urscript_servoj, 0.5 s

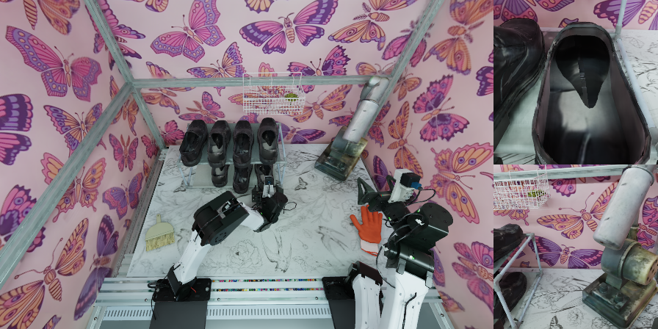R joints -30 25 41 -18 -35 0, 233 -326 351, 99 10 -4, 9 -99 -3, 92. L joints -54 125 62 37 -52 -22, 399 -20 70, 96 2 -28, 2 -100 1, 92. Camera -127 65 868, 64 0 -77, -1 -100 -1
servoj([-0.5226, 0.4361, 0.7099, -0.3160, -0.6133, 0.0024]) # right
rq_move(1) # right
servoj([-0.9419, 2.1865, 1.0865, 0.6391, -0.9045, -0.3853]) # left
rq_move(2) # left

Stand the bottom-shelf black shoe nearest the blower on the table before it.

rq_move(0) # right
servoj([-0.8892, 2.2493, 1.1836, 0.6403, -0.8321, -0.3284]) # left
rq_move(0) # left
